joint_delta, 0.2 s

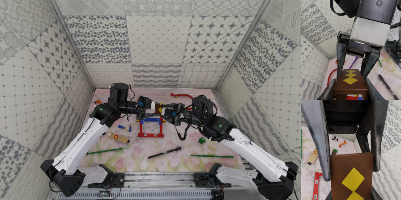R joints 45 65 72 -24 -16 -44, 239 -9 366, 46 83 -30, 78 -22 59, 46. L joints -32 74 84 -35 51 48, 223 24 400, 8 -96 -25, -89 4 -46, 46. Camera -118 57 881, 64 -1 -77, 0 -100 0

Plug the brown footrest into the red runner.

R500500498504503509454 L500500500500500500515
